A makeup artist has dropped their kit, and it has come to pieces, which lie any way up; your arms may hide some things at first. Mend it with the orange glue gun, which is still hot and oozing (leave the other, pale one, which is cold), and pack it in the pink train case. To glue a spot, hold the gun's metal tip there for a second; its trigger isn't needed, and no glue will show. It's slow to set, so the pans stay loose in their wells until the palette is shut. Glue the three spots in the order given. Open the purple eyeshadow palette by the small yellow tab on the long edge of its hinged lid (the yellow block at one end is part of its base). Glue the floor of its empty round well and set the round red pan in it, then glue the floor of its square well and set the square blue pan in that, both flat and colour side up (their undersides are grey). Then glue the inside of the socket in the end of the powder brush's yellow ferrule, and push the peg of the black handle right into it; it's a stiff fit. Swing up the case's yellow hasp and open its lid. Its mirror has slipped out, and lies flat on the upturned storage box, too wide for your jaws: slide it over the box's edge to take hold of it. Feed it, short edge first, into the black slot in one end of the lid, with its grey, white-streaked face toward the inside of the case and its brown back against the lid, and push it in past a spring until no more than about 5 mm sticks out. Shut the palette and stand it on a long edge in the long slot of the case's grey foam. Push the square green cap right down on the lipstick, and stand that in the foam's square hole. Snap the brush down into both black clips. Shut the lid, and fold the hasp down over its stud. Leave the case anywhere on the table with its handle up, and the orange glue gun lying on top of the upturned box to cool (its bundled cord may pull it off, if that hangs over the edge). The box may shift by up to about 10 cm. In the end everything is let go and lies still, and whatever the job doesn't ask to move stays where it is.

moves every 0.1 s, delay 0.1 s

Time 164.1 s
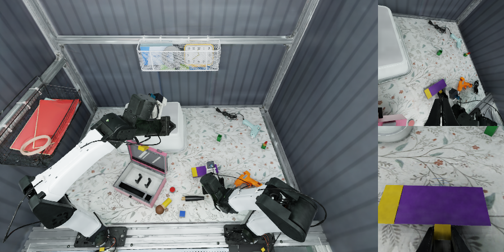C550 R526716347487564576599500517018 L490635361557564551582453467000

L522528507497497499500
L526536506498498499500
L522530505
L521531504
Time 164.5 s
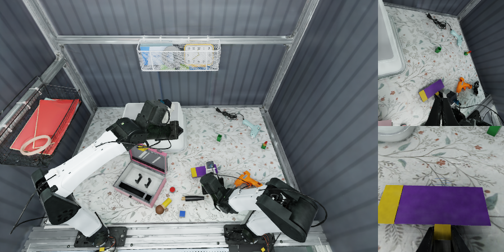C550 R525716347486564576598500518018 L496645362557566549582452470000

L519530504500498499500
L521536503
L518529503
L516531502500499499500
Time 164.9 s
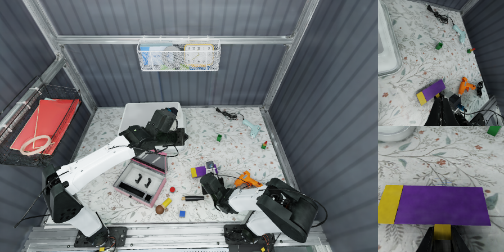C550 R525716347486564576598500518018 L500656363557567549582451471000

L516533500500499498500
L517540498
L515531498
L514531497500499499500
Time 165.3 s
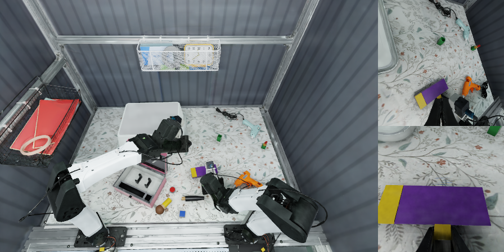C550 R525716347486564576598500518018 L504667361557567548582450472000

L512531496500498498500
L512539493
L510533495
L508533494499499499500
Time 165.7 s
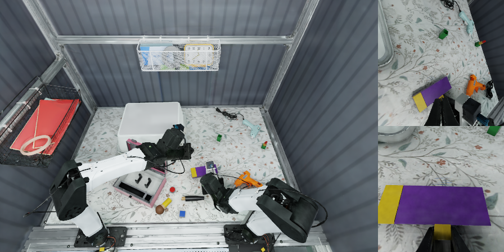C550 R525716347486564576598501518018 L506678359557567547582449473000

L507532493
L506537489
L506532490
L505527491500499499500
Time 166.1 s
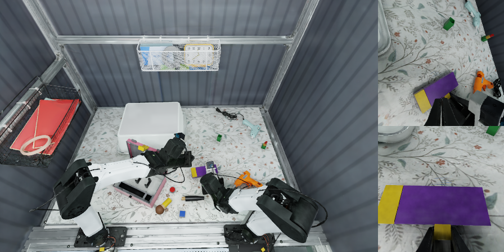C550 R525716347486564576599501517018 L506689355557568546582449474000

L504520494
L502519493
L502519493
L502517494500499500500
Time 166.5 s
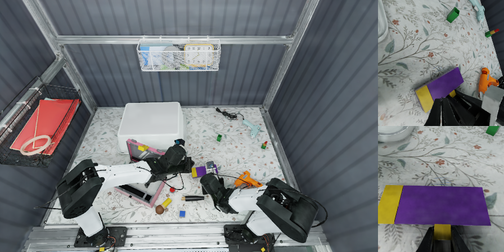C550 R526716347487564576599500517018 L506694353558567546581447474000

L502515495
L501514496
L501514495
L501515495
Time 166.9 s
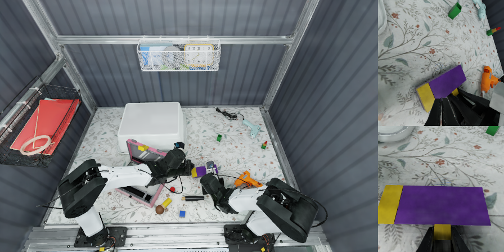C550 R526716347487564576599500517018 L506697352559566547580446474000

L500515494499499502500
L500513495
L500510497
L501508498
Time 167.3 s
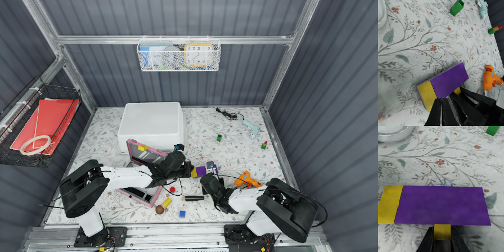C550 R526716347487564576599500517018 L506699351559566547580446475000

L500509498
L500509497
L500509497
L500508497
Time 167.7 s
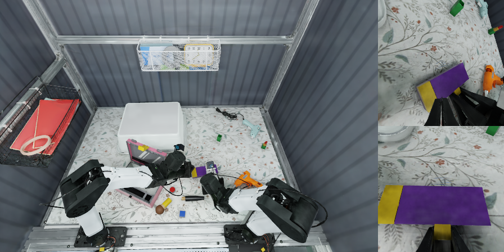C550 R526716347487564576599500517018 L506700351559566547580446475000

L499505499
L499502500
hold
hold
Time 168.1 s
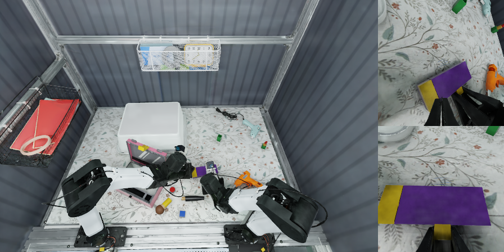C550 R526716347487564576599500517018 L506701351558567547581447475000

hold
L500509499
L501516498500502500500
L501515498
L502514499
L505508500501502498500
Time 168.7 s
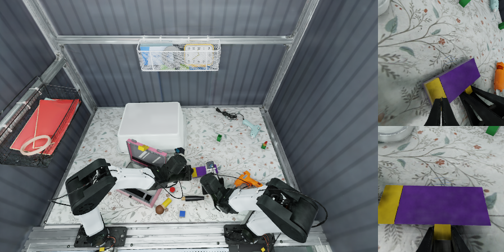C550 R526716347487564576599500517018 L505707350556569546582449476000

L506506501502502497500
L505507500501503498500
L505505499501503498500
L505503499501503498500
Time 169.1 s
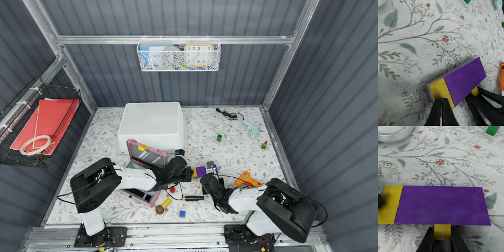C550 R526716347487564576599500517018 L505709351557568546582448476000

L504505499501503499500
L503507498
L502509497
L501509496
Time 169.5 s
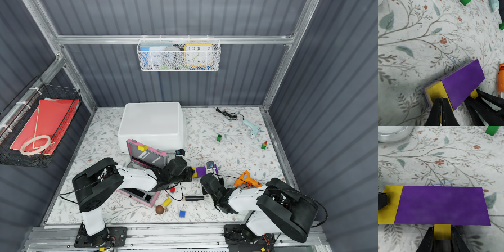C550 R526716347487564576599500517018 L507709351558566547581447475000

L500509496499503501500
L499510495498503502500
L498509494498503502500
L498510494498503502500
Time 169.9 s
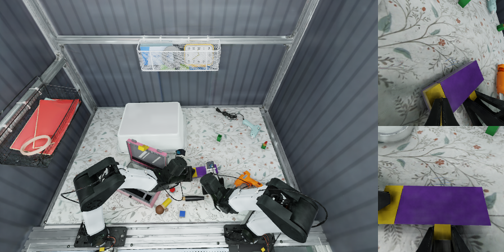C550 R526716347487564576599500517018 L507709352559565548580446474000

L498510494498503502500
L498509495498502503500
L497509495498502503500
L497509495497501503500
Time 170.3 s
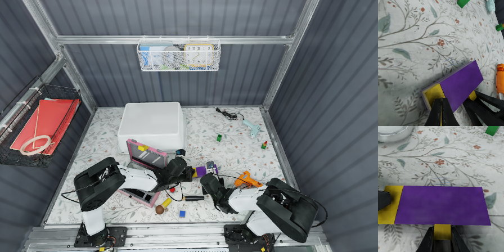C550 R526716347487564576599500517018 L507709352560564548580446473000

L497509495497501503500
L497509495497501503500
L497508496497501502500
L498507496498501502500
L498507496498501502500
L497507496498501502500
L497507496498501502500
L497507496498501502500
L497507496498501502500
L497507496498500502500
L497507496498500502500
L497507496498500502500
L497506496498500502500
R500497500496500499509 L497506496498500502500
R500495501490500498500 L497507496498500502500
R499493500486499498500 L497507496498500502500
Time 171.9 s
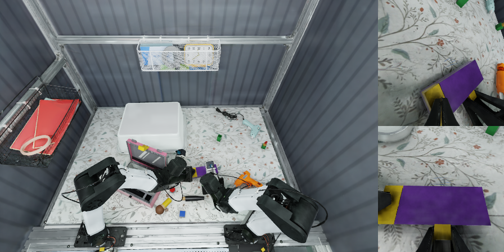C550 R526716347488566574599499517018 L507709352560564548580446472000

R498492499483499498500 L497507496498500502500
R498493498483499498500 L497507496497500502500
R498493498482499498500 L497507496497500502500
R498493497482499499500 L497507496497500502500
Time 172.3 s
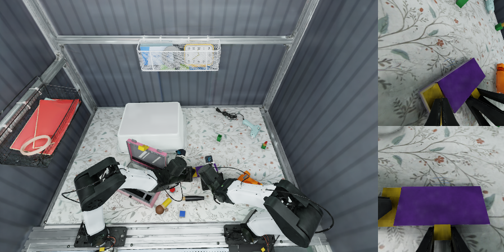C550 R526713347491578562599498517018 L507709352560564548579446472000

R498493498482499499500 L497507496498500502500
R498494498482499498500 L497506496498500502500
R498494498482499498500 L497507496497500502500
R498494499482499498500 L497507496497500502500
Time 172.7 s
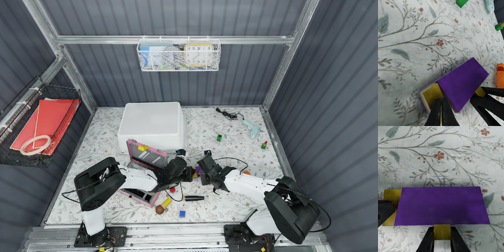C550 R526710348493588547599499516018 L507709352560564548579446472000

R498495499482499498500 L497507496497500502500
R498495499482499498500 L497506496498500502500
R498495499483499499500 L497507496498500502500
R498495499483499499500 L497507496497500502500
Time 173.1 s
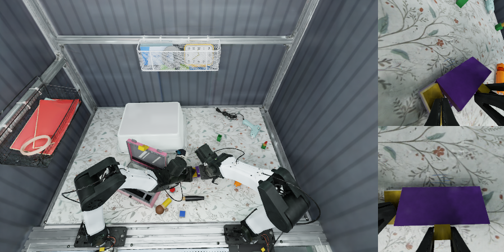C550 R525708349497595531599498516018 L507709352560564548579446472000

R498495500482499499500 L497506496497500502500
R498496500482499498500 L497507496498500502500
R498496501482499498500 L497506496498500502500
R498496500482499498500 L497507496497500502500
